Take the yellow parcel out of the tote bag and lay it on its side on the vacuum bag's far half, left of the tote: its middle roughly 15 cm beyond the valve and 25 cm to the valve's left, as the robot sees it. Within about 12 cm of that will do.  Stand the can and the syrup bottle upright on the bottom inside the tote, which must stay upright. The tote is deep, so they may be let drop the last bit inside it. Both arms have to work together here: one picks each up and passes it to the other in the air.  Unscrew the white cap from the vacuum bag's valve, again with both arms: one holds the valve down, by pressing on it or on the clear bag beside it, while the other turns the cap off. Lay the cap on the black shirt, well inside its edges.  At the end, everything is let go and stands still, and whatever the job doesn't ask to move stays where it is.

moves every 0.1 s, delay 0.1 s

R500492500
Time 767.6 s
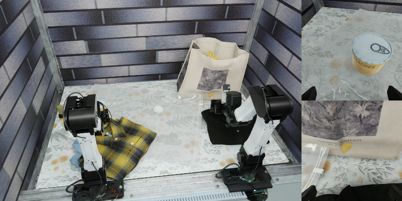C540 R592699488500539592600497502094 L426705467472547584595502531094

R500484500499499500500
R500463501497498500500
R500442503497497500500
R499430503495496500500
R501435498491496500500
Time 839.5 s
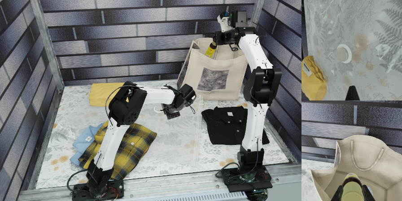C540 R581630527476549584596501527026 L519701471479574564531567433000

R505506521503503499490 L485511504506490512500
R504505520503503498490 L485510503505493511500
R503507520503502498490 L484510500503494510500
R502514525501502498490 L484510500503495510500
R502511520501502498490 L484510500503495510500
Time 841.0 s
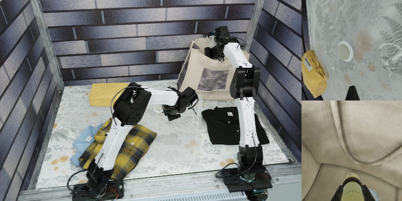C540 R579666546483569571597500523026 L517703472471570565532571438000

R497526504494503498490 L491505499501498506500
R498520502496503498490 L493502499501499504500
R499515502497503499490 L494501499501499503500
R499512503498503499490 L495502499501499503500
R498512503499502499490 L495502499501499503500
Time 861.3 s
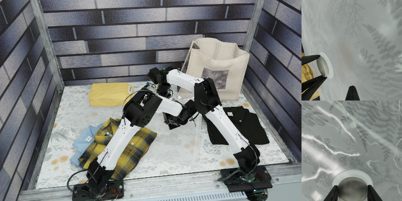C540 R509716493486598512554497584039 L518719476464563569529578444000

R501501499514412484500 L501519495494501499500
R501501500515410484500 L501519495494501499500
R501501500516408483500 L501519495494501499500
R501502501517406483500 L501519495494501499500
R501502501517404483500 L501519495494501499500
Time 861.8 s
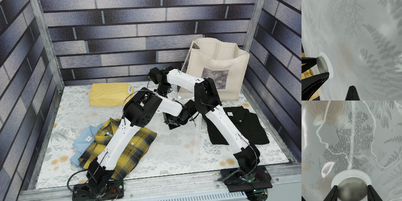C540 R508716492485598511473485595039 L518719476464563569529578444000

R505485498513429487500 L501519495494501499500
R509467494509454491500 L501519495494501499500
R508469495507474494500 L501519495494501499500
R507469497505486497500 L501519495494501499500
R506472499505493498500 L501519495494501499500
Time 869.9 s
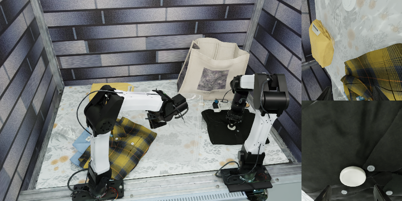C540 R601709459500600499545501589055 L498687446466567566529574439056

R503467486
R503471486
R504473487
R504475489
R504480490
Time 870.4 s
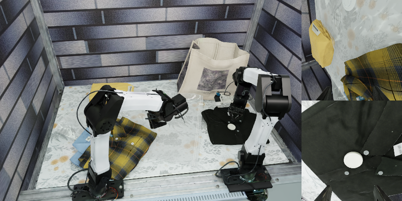C540 R602699458500600499546501589055 L498687446466567566529574439056

R503482491
R503484491
R504482493
R504482494
R504481494
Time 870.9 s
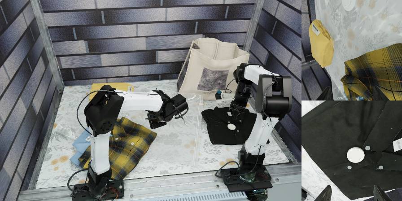C540 R602695457500600497546502589055 L498688446466567566528574439056

R504485493
R504488493
R503490494
R503491495
R504491495
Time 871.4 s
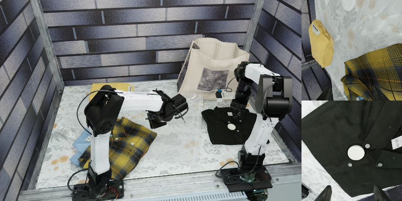C540 R602693456500600497546503589055 L498688446466567566528574439056

R504491496
R504491496
R504491496
R503491496
R504491496
R503492496
R503494497
R502494497
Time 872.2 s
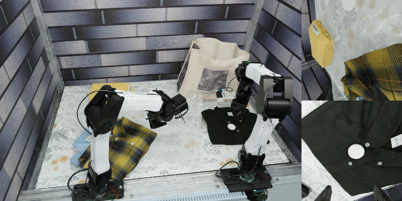C540 R602692456500600498546502589055 L498688446466567566529574439056

R502494497
R502494497
R502494498
R502494498
R502495498
R502497498
R502497498
R502497498
R502497498
R502497498
R502497498
R502498498
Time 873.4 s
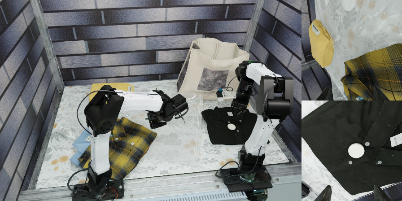C540 R602691456500600499546501589055 L498688446466567566529574439056

R502499499
hold
hold
hold
hold
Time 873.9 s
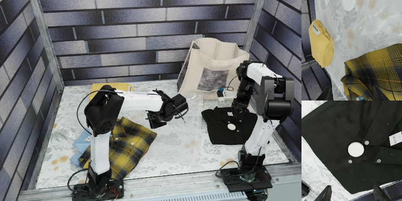C540 R602690455500600500546500589055 L498688446466567566529574439056

hold
hold
hold
hold
hold
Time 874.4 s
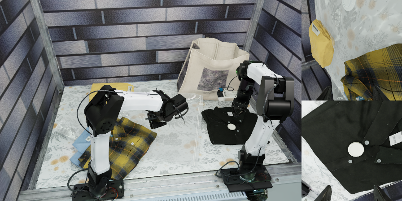C540 R602690455500600500546500589055 L498688446466567566529574439056

hold
hold
hold
hold
hold
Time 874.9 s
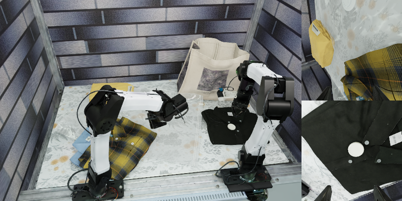C540 R602690455500600500546500589055 L498688446466567566529574439056

done
